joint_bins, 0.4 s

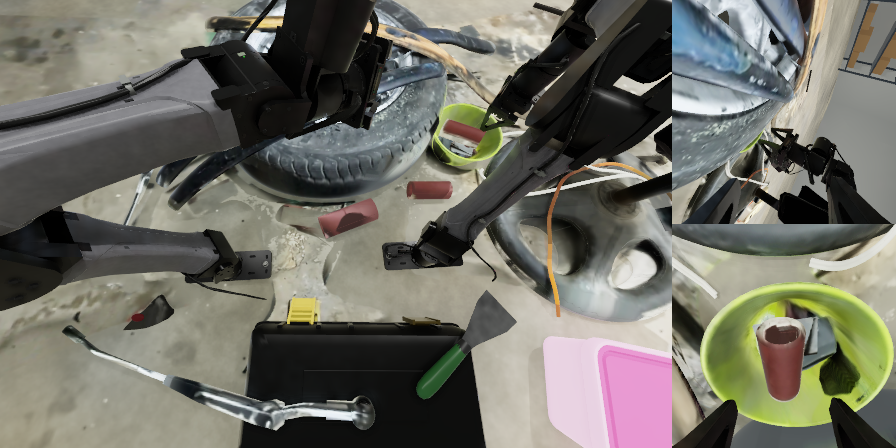R joints -33 111 99 -75 -4 96, 322 -437 134, 7 5 -100, -77 64 -2, 70. L joints -57 75 66 -16 -10 -107, 258 -96 294, 63 -64 -44, 44 -16 88, 69. Camera -77 6 568, 30 -6 -95, -7 -100 4

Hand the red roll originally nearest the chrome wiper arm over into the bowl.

128 129 139 118 128 128 193 128 128 128 128 128 128 193
